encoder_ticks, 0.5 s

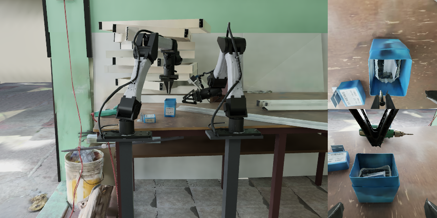R joints 2 105 48 5 -68 -50, 351 -62 91, 20 94 -28, 98 -20 2, 91. L joints -30 123 118 -85 1 -21, 356 26 135, 1 0 -100, -16 -99 0, 5. Camera -1070 144 347, 98 -6 -21, -6 -100 0
2067,3246,2593,2109,1275,1474,91,1710,3442,3386,1077,2054,1814,5

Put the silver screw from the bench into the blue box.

2063,3248,2584,2093,1228,1477,92,1708,3439,3328,1119,2065,1810,0
